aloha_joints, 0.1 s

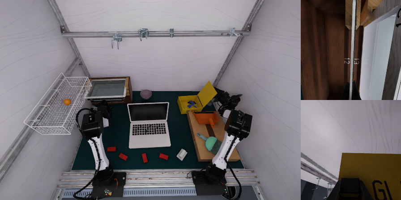R joints -28 130 82 58 -52 115, 570 -458 218, 91 41 12, -1 30 -95, 25. L joints 12 127 58 66 -3 -93, 553 440 117, 96 27 -3, 3 2 100, 5. Camera -134 52 890, 66 0 -75, -1 -100 0
[0.210, 2.216, 1.021, 1.157, -0.054, -1.628, 0.05, -0.493, 2.268, 1.437, 1.012, -0.899, 2.009, 0.26]

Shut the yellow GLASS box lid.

[0.198, 2.250, 1.101, 1.097, -0.067, -1.632, 0.00, -0.472, 2.200, 1.390, 0.826, -0.849, 1.778, 0.15]
